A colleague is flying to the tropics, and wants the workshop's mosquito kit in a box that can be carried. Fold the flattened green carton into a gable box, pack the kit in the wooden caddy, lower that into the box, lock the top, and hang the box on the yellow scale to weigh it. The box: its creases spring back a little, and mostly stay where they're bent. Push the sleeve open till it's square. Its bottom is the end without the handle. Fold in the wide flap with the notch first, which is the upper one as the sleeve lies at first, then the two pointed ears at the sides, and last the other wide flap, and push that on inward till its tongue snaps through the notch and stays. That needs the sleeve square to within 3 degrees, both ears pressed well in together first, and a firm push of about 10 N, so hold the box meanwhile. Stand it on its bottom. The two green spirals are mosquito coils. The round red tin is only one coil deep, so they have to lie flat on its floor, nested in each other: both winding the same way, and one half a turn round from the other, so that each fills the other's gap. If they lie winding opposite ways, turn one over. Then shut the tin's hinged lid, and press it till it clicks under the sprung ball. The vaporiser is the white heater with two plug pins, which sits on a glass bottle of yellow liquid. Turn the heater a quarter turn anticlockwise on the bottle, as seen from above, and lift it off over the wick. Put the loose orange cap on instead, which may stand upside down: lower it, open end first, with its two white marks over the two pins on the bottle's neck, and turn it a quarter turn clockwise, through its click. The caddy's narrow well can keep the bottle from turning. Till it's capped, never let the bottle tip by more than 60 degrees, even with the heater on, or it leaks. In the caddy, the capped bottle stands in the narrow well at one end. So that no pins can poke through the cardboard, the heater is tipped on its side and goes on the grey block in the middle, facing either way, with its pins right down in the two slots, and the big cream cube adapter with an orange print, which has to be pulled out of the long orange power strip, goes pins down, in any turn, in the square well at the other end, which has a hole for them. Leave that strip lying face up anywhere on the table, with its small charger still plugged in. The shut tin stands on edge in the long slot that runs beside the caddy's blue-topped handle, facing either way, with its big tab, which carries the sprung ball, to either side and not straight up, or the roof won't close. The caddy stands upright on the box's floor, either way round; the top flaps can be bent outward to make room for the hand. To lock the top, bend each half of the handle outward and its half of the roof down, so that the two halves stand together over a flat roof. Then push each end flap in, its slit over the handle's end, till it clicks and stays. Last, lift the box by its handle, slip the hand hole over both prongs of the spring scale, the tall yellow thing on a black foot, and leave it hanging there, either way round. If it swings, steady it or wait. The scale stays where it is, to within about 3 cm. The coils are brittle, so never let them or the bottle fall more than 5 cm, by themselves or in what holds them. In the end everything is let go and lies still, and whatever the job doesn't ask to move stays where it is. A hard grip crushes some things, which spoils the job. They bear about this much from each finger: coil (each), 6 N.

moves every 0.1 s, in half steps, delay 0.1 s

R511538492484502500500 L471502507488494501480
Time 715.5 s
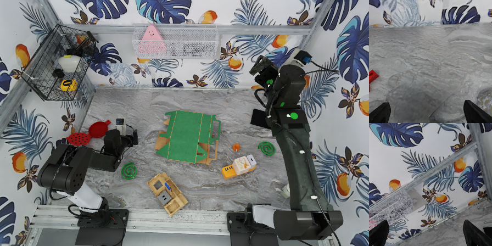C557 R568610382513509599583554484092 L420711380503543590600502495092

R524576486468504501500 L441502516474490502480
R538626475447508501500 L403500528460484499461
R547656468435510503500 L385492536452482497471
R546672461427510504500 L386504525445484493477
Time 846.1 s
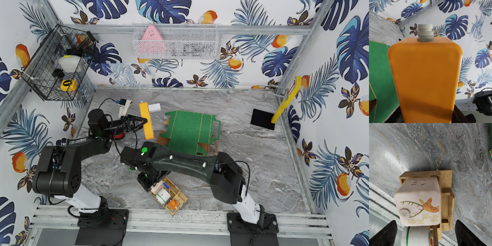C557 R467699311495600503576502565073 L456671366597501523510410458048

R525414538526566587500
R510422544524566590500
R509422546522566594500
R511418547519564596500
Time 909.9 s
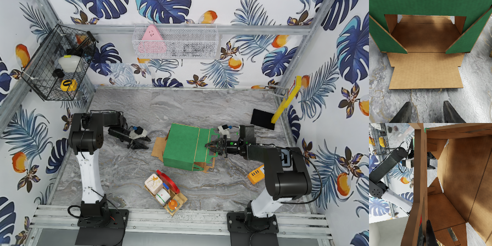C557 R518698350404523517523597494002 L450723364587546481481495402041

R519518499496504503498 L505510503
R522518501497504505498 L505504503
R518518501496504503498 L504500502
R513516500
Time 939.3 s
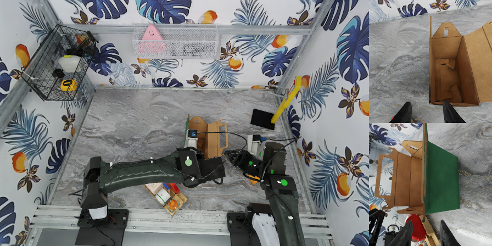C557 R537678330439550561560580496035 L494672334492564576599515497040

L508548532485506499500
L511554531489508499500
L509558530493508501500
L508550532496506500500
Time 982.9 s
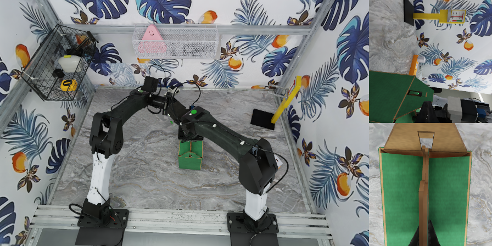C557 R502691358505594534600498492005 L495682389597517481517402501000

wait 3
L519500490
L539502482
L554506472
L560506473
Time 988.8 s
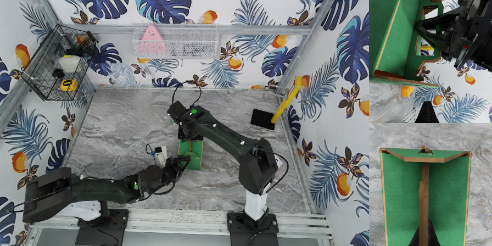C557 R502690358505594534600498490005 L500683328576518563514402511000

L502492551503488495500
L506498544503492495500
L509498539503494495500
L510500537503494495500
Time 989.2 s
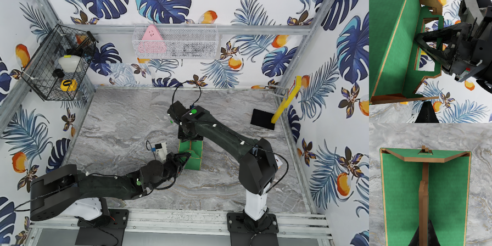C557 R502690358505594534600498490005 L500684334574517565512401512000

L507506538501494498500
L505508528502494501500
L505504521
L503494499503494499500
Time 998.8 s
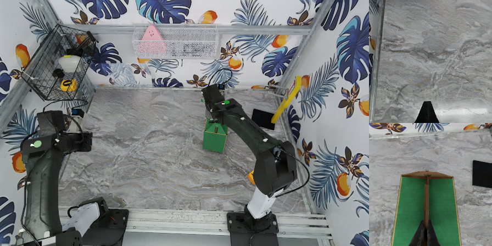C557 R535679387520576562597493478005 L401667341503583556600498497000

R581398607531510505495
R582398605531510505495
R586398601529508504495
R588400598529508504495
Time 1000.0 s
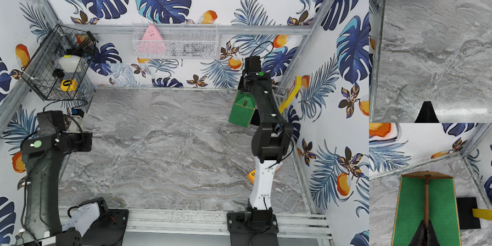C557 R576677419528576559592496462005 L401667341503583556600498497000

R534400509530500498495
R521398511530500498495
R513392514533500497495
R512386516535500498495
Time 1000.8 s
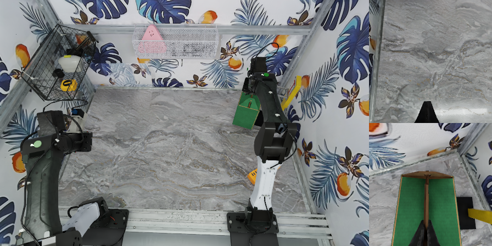C557 R580677418526577558593496463005 L401667341503583556600498497000

R508410511526502498495
R506434510520502497495
R504464509512502499495
R503494506
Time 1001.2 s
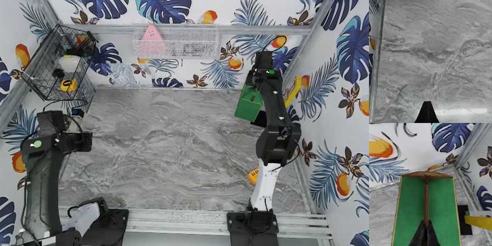C557 R581664419527569567593500463005 L401667341503583556600498497000

R501516503
R502520501
R502520501
R502520501
R502520501
R502518501
R502518501
R502518501
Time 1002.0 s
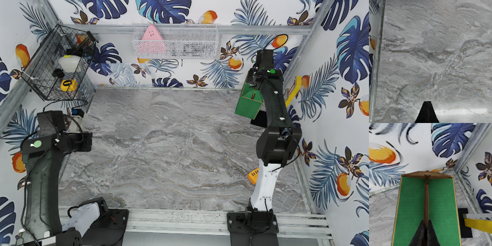C557 R581662420527567569593501463005 L401667341503583556600498497000

R501516503
R501514503
R499510502
R500504500
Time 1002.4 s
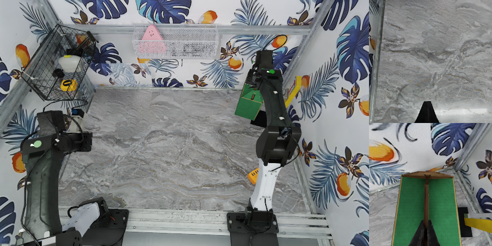C557 R581664420527568568593500462005 L401667341503583556600498497000

hold
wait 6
R506498494
R513500489
R519502485501498498495
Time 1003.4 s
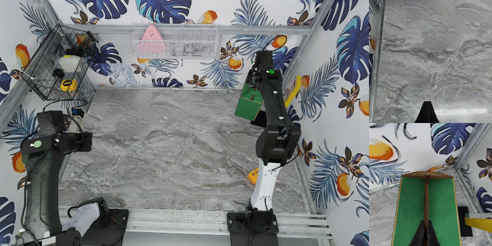C557 R582665420528569567593500462005 L401667341503583556600498498000

R521504482
R519496478503494499495
R513476475507492499495
R501458482512490499495
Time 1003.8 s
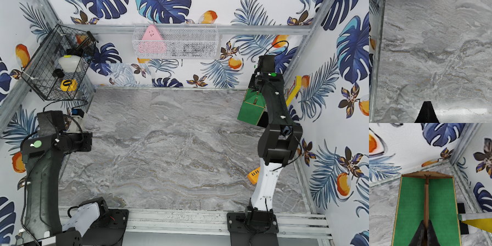C557 R587672418529572563592498460005 L401667341503583556600498498000

R499450486513490500495
R497452489513490500495
R498462487512490499495
R501474482507490499495
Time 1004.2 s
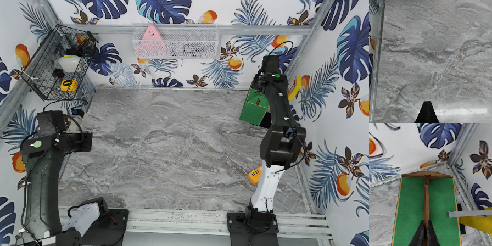C557 R589669416529570565592499460005 L401667341503583556600498498000

R501480480505490498495
R501478480504490500495
R496472486507490499495
R490468490509492500495
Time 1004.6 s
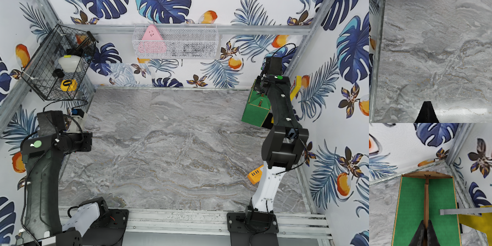C557 R591670415528571564592499461005 L401667341503583556600498498000

R492468489510492499495
R492468489509494500495
R491470491507494499495
R491470491507494499495
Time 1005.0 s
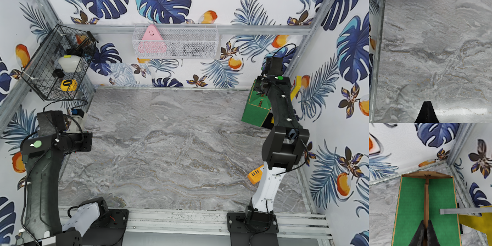C557 R591670415528571565592499462005 L401667341503583556600498498000

R492472493507494499495
R493480496504494500495
R495490502
R498504504
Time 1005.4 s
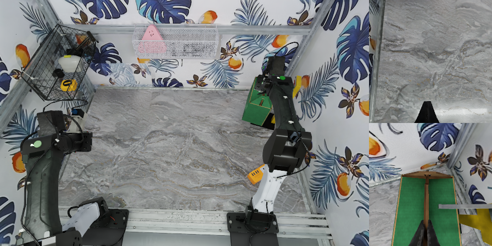C557 R590665413526569568593500464005 L401667341503583556600498498000

R498508504
R501508503
R501508503
R501508503
R501508503
R501508503
R501508503
R501508503
R501508503
R505510503
R510514503
R512516502
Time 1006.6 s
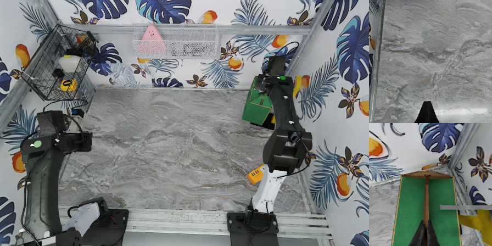C557 R590665413526568568594500465005 L401667341503583556600498498000

R515518501
R515518501
R514518499
R515516497
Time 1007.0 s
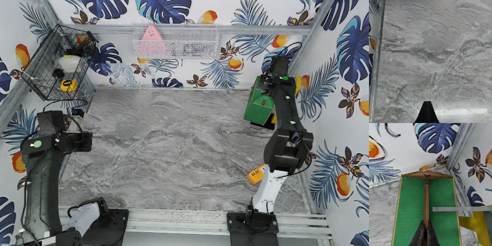C557 R593665413526568568593500464005 L401667341503583556600498498000

R516516495
R511514497
R509512496
R509508496
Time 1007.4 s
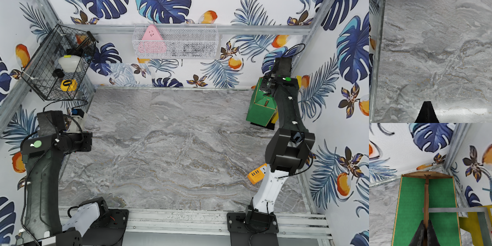C557 R596666412527569568593500463005 L401667341503583556600498498000

R506506497
R510504494
R510504494
R508504493
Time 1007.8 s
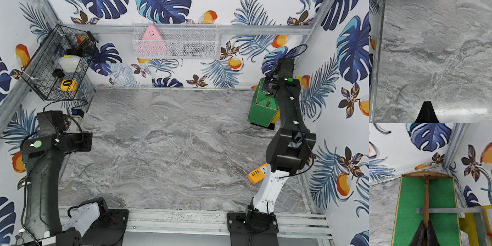C557 R598667412526569568593500464005 L401667341503583556600498498000

R503502495
hold
R495496497
R494496499
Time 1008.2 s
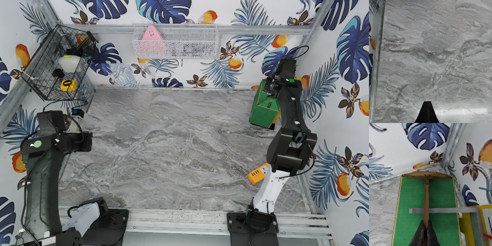C557 R599668411526569567593500464005 L401667341503583556600498498000

R495496497
R495494497
R497492496
R496488498
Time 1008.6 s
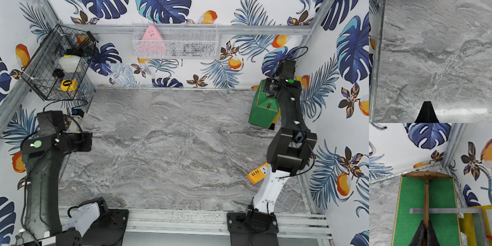C557 R599669411526570567593500464005 L401667341503583556600498498000

R496488498
R497488496
R497490496
R499492497
R500494500
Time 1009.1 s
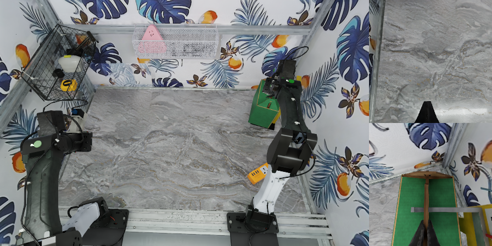C557 R599668411525569568594500465005 L401667341503583556600498498000

hold
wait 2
R500508500
R500514500
R500520500
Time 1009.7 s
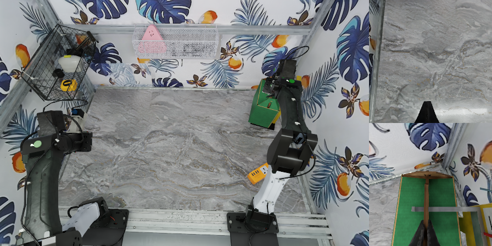C557 R599668411525569568594500465005 L401667341503583556600498498000

R500524500
R500522500
R499522502
R499528502
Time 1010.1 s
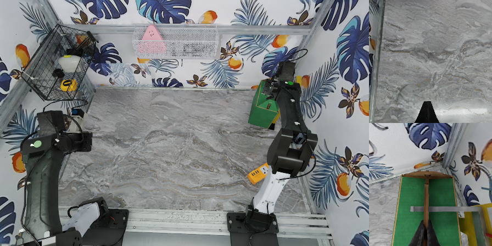C557 R599670411526568569594500465005 L401667341503583556600498498000

R500534500
R500534500
R498536499
R498538499
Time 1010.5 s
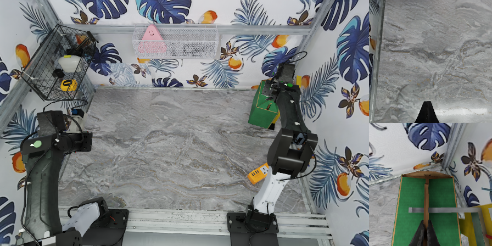C557 R599671411526567569593501464005 L401667341503583556600498498000

R498540499
R499540497495500502495
R497540496492500502495
R497538496492500502495
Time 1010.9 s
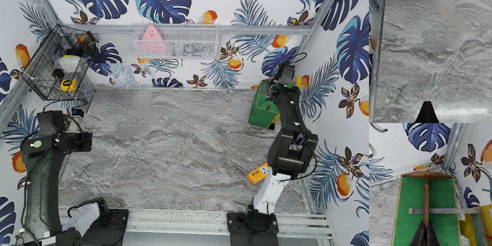C557 R599671411526566571593501464005 L401667341503583556600498498000

R497538496490500501495
R497538496490500501495
R497538496492500502495
R500534496492500502495
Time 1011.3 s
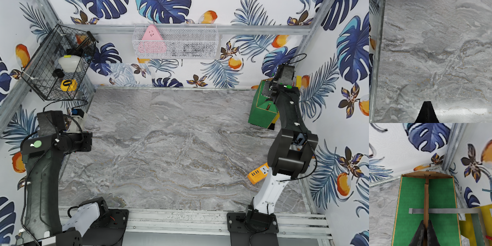C557 R599671411527565571593501464005 L401667341503583556600498498000

R500532496492500502495
R500526496492500502495
R497526496492500502495
R497524496492500502495
R499524497492500502495
R500524496492500502495
R500524496492500502495
R497522496492500502495
R497522496493500501495
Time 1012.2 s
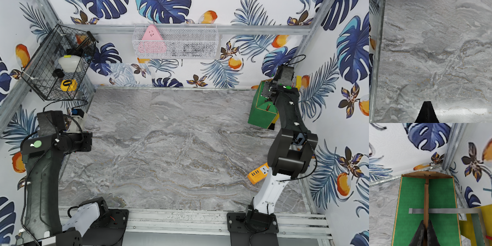C557 R599673411526566571593501464005 L401667341503583556600498498000

R497516496495500502495
R500512496
R500512496
R499510497
R499510497
R499510497
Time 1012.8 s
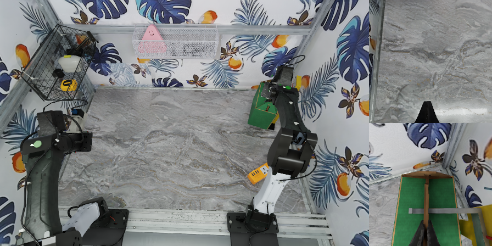C557 R599674411526567570593501464005 L401667341503583556600498498000

R499506497
R499506497
R499506497
R499506497
R499504497
R499504497
R499504497
R499504497
R499504497
R499504497
R499504497
R499504497497500501515
R499502497497500501515
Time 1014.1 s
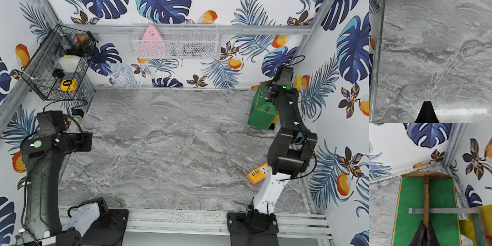C557 R599674411526567569593500464006 L401667341503583556600498498000

R499502497497500501512
R490498501
R492498502
R492498502
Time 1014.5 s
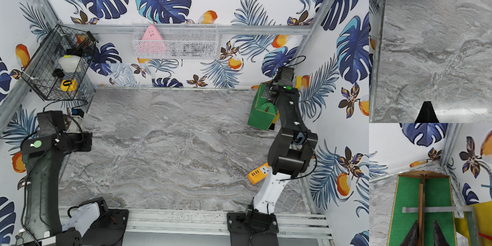C557 R601675410528568568593499463018 L401667341503583556600498498000

R489486499
R488472493
R488460489
R486448488
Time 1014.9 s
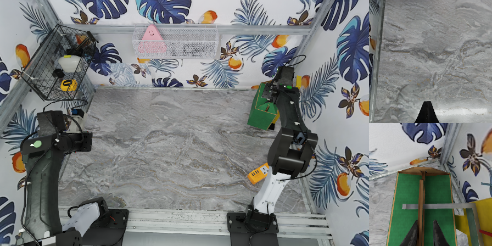C557 R600675409527570566593499463018 L401667341503583556600498498000

R487436486507498499500
R489424483510500499500
R479422464513500498510
R470418443515500497510
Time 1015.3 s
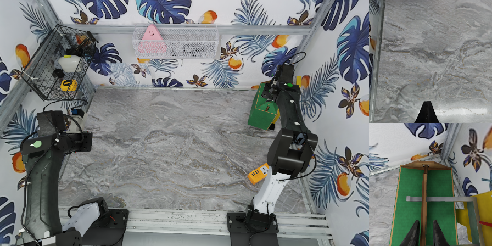C557 R599674407526573564593498464020 L401667341503583556600498498000

R456422422515500497517
R451434414515500497513
R456450413514502499519
R467462414513506498512
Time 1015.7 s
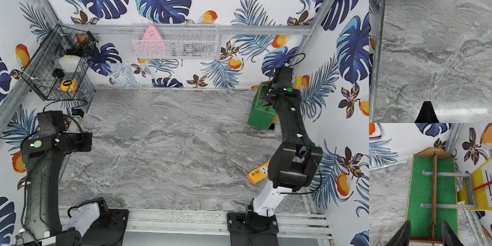C557 R590667395524572565594499467042 L401667341503583556600498498000

R477464424513508498514
R483462434514508496508
R498464458514510496505
R511470476512510495500
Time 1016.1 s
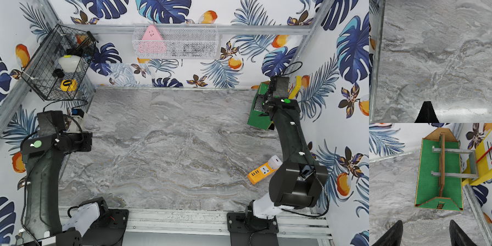C557 R583666384522572566595501468058 L401667341503583556600498498000

R518474492512510495500
R519478494510510494500
R517476493510510494500
R517476493510510494500
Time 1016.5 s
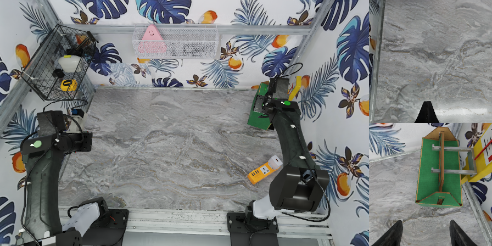C557 R582665382522571566595501467059 L401667341503583556600498498000

R515476497512508495500
R512476499511504497500
R507480504508502498500
R504490505
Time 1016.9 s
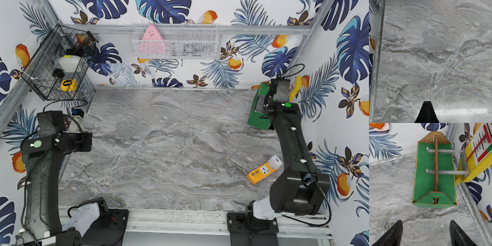C557 R584663381526569568594500465059 L401667341503583556600498498000

R501498503
hold
hold
hold
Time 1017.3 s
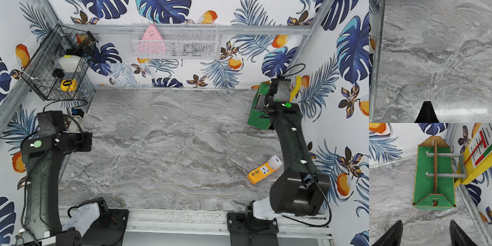C557 R584662382526568569593500464059 L401667341503583556600498498000

hold
hold
hold
hold
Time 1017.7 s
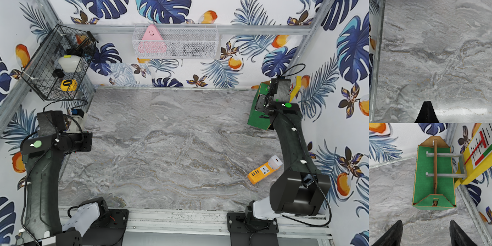C557 R584662382526567569593500464059 L401667341503583556600498498000

hold
hold
hold
hold
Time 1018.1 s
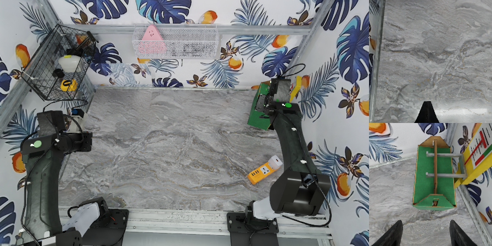C557 R584662382526567569593500464059 L401667341503583556600498498000

hold
hold
hold
hold
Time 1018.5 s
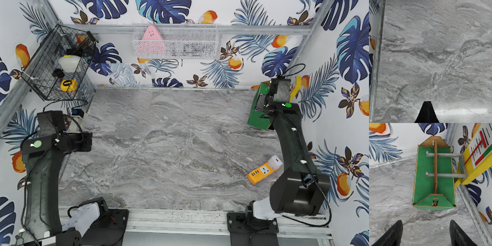C557 R584662382526567569593500464059 L401667341503583556600498498000

done
